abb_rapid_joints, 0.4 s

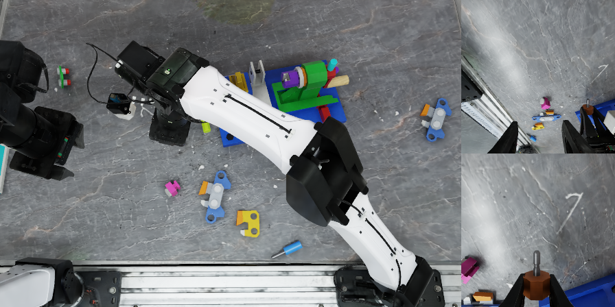R joints 54 140 129 -68 -2 -26, 305 115 73, 8 17 -98, 98 -19 5, 25. L joints -5 76 69 -84 9 -78, 211 265 174, 0 -16 -99, 96 -28 4, 47. Camera 3 6 815, 32 -1 -95, -1 -100 1
T_ROB_R: MoveAbsJ [53.7,140.0,129.4,-68.4,-2.1,-26.1], vmax, fine, tool0;
T_ROB_R: g_MoveTo 24.7;
T_ROB_L: MoveAbsJ [-4.6,75.7,69.3,-83.6,8.5,-78.4], vmax, fine, tool0;
T_ROB_L: g_MoveTo 46.8;

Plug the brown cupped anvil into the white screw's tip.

T_ROB_R: MoveAbsJ [49.0,126.9,127.5,-61.6,-7.4,-46.4], vmax, fine, tool0;
T_ROB_R: g_MoveTo 0.0;
T_ROB_L: g_MoveTo 47.2;
